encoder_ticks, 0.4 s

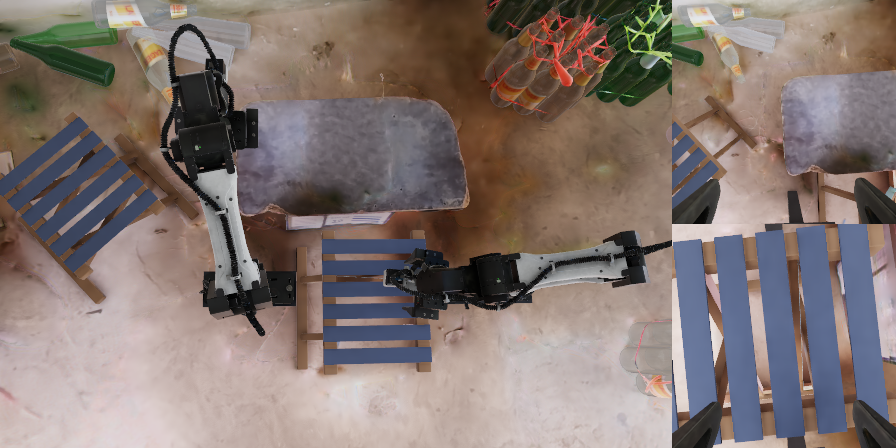R joints 96 51 38 -50 5 10, -5 -65 112, 5 45 -89, 100 -10 0, 94. L joints 12 76 98 -83 7 11, 278 317 316, 50 -2 -87, -2 -100 1, 94. Camera -112 204 1290, 20 -9 -98, -2 -100 9
3137,2631,2475,1481,2110,2161,94,2186,2918,3168,1105,2130,2173,94

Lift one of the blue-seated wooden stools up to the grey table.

3223,2698,2390,1666,2130,2183,94,2186,2918,3168,1105,2130,2173,94
